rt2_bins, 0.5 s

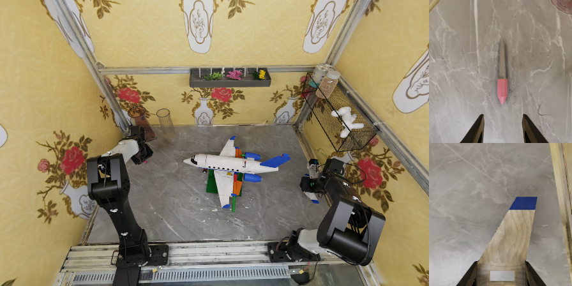R 260 -433 72, 41 -5 -91, -15 -99 -1, 47. L 447 396 67, 33 24 -91, 67 -74 5, 40. Camera -109 17 849, 64 -1 -77, -2 -100 0

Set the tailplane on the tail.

0 111 140 169 128 129 129 165 128 128 128 128 128 128 147
